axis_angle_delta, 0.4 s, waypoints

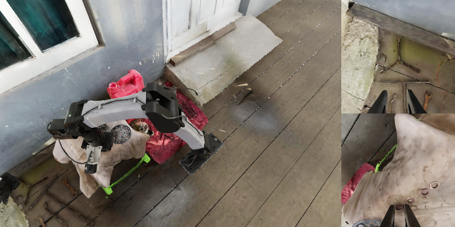R 248 7 323, -1 -1 -100, 71 71 -1, 15. L 449 408 181, 45 17 -88, 35 -94 -1, 29. Camera -120 -17 1014, 39 -34 -85, -66 -75 -1

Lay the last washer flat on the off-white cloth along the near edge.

right position: -0.7 -0.6 4.1; rotation: 0.70 -0.66 -0.27 5.3; gripper: 1.5
left position: 0.0 0.0 0.0; rotation: 0.15 -0.05 0.99 0.1; gripper: 3.0
